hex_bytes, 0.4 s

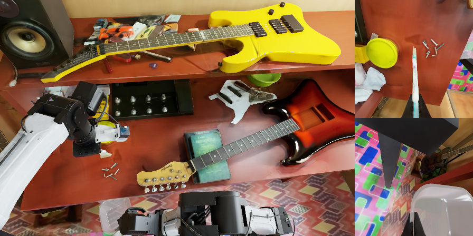R -158 861 31, -71 71 -5, -39 -33 86, 3. L -221 620 249, -6 99 10, 20 11 -97, 7. Camera 794, 5 87 50, 100 -6 0

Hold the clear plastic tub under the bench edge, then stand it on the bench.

7F88058027F87FE806FFF8088088048027F1809FFF
